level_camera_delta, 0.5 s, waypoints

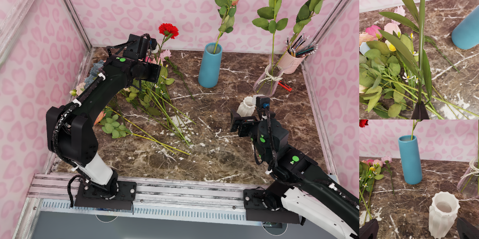R 226 644 362, -15 32 93, 99 6 14, 92. L -100 667 547, 27 79 55, 93 -8 -35, 0. Camera 871, 0 89 46, 100 0 0

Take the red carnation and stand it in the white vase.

R448432509508467507489 L555468486532520476500
